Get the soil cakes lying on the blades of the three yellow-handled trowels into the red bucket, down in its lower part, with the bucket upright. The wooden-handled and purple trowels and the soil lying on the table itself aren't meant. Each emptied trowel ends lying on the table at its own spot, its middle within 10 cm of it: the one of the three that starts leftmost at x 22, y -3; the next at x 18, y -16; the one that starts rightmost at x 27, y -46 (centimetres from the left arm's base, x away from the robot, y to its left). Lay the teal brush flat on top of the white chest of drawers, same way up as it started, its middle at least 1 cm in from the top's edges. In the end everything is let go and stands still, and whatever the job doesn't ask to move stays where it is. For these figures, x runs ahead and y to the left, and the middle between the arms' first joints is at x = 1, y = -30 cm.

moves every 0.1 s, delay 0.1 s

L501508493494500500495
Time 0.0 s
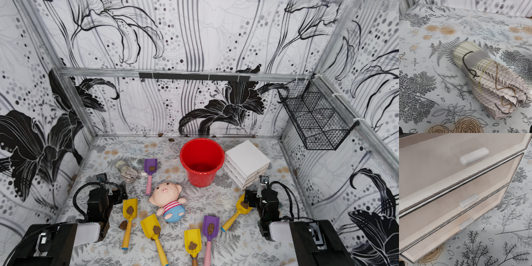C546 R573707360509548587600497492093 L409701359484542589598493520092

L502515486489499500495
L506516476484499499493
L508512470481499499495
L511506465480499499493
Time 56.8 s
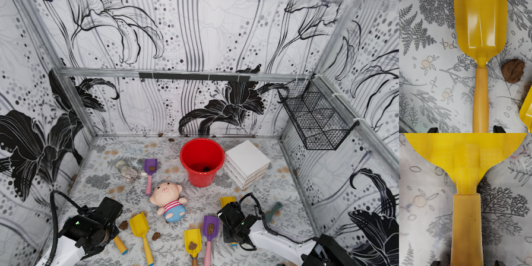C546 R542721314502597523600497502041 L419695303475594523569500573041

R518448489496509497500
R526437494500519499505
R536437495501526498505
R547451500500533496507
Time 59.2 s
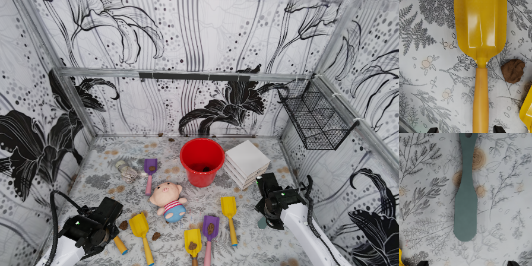C546 R574691324524595521567499426059 L419695303475594523569500573041

R501505509504499501500
R502510519507498501500
R507529524508498500500
R511546524506498499500
R512559517502498499500
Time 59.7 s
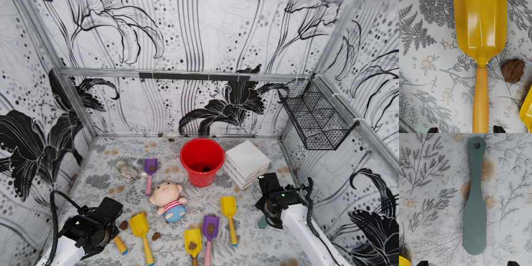C546 R577700329525593526565503424059 L419695303475594523569500573041

R510559514501498499500
R505549508501497500500
R502540504500497500500
R500529499499498500500
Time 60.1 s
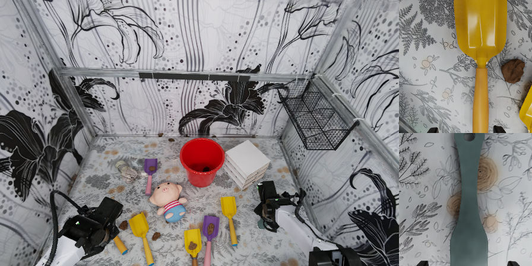C546 R580715330526594524565501424059 L419695303475594523569500573041

R500524495497498500500
R500517493497498500500
R500512493497498500500
R500509494497498500500
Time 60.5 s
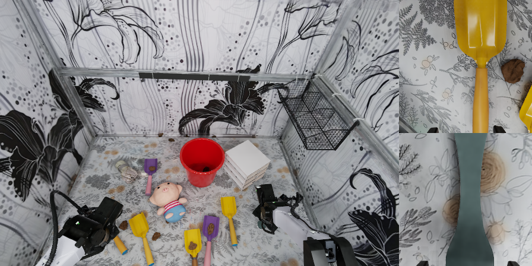C546 R580718330526594524565501424059 L419695303475594523569500573041

R500508493497498500500
R500508492496498500500
R500508492496498500500
R500508493496498500500
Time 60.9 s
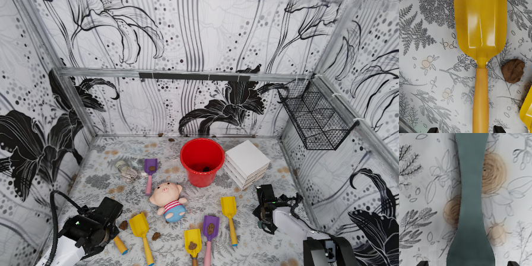C546 R580718329526594523565501424059 L419695303475594523569500573041

R499506495497498501500
R499503497
hold
R498500500
